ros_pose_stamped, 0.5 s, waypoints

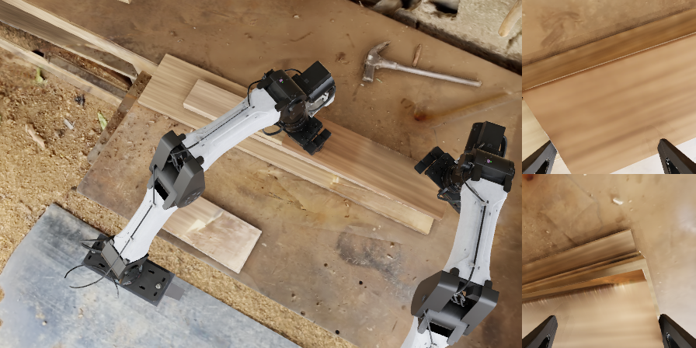R 492 -233 107, 17 13 -98, -30 -94 -18, 95. L 454 86 107, 14 -21 -97, -29 -94 17, 95. Camera 24 -32 1144, 28 15 -95, 47 -88 0
right_pose: {position: {x: 0.4920, y: -0.2329, z: 0.1072}, orientation: {x: -0.982, y: 0.156, z: -0.074, w: 0.080}}
right_gripper: {position: 0.0946}
left_pose: {position: {x: 0.4541, y: 0.0859, z: 0.1073}, orientation: {x: 0.982, y: -0.139, z: 0.086, w: 0.097}}
left_gripper: {position: 0.0946}

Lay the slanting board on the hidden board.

right_pose: {position: {x: 0.5016, y: -0.1959, z: 0.0871}, orientation: {x: -0.980, y: 0.137, z: -0.067, w: 0.126}}
left_pose: {position: {x: 0.4559, y: 0.0522, z: 0.1010}, orientation: {x: 0.975, y: -0.155, z: 0.093, w: 0.131}}
